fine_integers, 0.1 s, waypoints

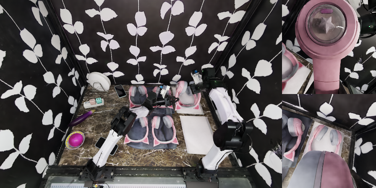R 482 -329 266, 66 -8 -74, 21 -93 29, 58. L 425 -199 202, 9 -99 14, -79 1 61, 31. Camera -109 58 897, 64 -1 -77, 0 -100 2
48214,-32878,26566,27236,4446,10127,5759,42521,-19880,20228,13641,-5841,8119,3091

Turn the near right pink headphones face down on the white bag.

48213,-32875,26507,27278,4499,10199,2178,42534,-19877,20229,13555,-5936,8095,0
